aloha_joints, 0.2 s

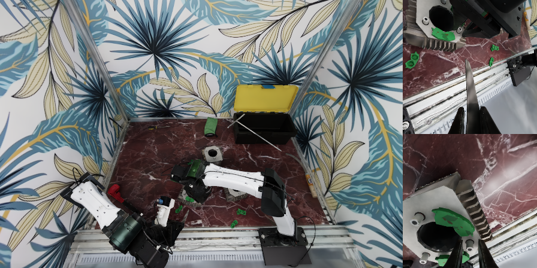R joints 68 120 106 -75 1 108, 149 73 109, -1 0 -100, -63 -77 1, 19. L joints -125 36 40 -72 -42 -108, 24 141 175, 38 -61 -70, -27 -80 54, 17. Camera -102 69 880, 62 -2 -78, -2 -100 1
[-2.181, 0.629, 0.701, -1.265, -0.733, -1.885, 0.18, 1.193, 2.099, 1.842, -1.310, 0.014, 1.881, 0.20]

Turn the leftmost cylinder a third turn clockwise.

[-2.181, 0.629, 0.701, -1.265, -0.733, -1.885, 0.00, 1.194, 2.098, 1.846, -1.323, 0.029, 1.896, 0.21]
